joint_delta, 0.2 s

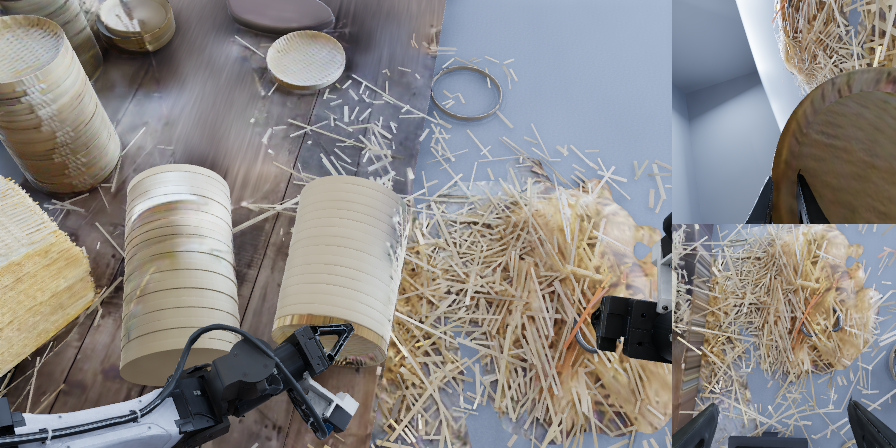R joints -13 77 98 -84 -7 -12, 273 -350 305, 48 2 -88, 2 -100 -1, 92. L joints -53 72 27 30 -6 103, 250 14 174, 67 -69 -26, 1 36 -93, 15. Camera -26 -19 954, 51 8 -86, 16 -99 0

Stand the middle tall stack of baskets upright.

L516463586348519427485
